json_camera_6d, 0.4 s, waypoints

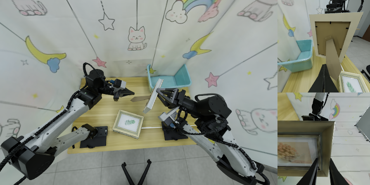R 85 -2 367, -90 -42 11, 4 -33 -94, 26. L -35 5 459, 98 17 12, -12 93 -35, 0. Camera 722, 4 -33 -94
{"right": {"position": [0.085, -0.002, 0.367], "rotation": [-0.432, 0.847, -0.311, 0.040, -0.327, -0.944], "gripper": 0.026}, "left": {"position": [-0.035, 0.005, 0.459], "rotation": [0.173, -0.327, -0.929, -0.119, 0.929, -0.349], "gripper": 0.000}}

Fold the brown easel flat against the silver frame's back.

{"right": {"position": [0.084, -0.002, 0.370], "rotation": [-0.436, 0.841, -0.321, 0.032, -0.341, -0.939], "gripper": 0.000}, "left": {"position": [-0.034, 0.006, 0.461], "rotation": [0.175, -0.334, -0.926, -0.121, 0.926, -0.357], "gripper": 0.001}}
